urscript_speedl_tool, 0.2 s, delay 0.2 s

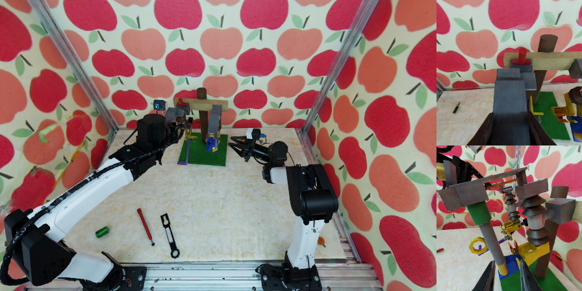R 57 562 496, -92 -15 35, 36 -8 93, 29. L -186 463 501, 0 29 96, 100 5 -2, 38. Camera 798, 0 76 65, 100 0 0

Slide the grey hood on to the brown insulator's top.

speedl(in_tool([0.000, 0.000, 0.000, 0.00, 0.00, 0.00]), a=5) # right
rq_move(179) # right
speedl(in_tool([0.000, 0.015, 0.001, -0.05, -0.01, 0.02]), a=5) # left
rq_move(255) # left
